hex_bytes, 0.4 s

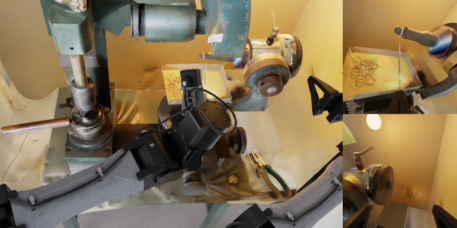R 388 427 451, -31 0 95, 95 2 31, 91. L 128 509 437, 27 23 93, 91 -37 -17, 2. Camera 907, 9 79 61, 99 -11 0

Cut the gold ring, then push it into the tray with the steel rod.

800800800800800800001801800804800800800FFF
